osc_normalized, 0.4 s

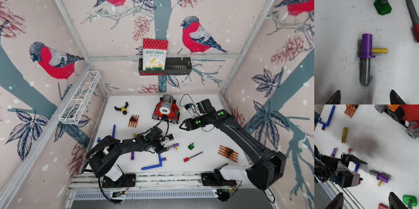R 253 -101 232, 19 63 -75, 48 -73 -49, 56. L 203 7 54, 15 -61 -78, -97 -25 1, 60. Camera -124 54 897, 64 1 -77, -1 -100 -2

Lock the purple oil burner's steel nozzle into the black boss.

[0.003, 0.000, 0.001, 0.004, -0.007, 0.007, -0.20, 0.001, -0.003, 0.002, 0.001, -0.005, -0.003, -0.29]
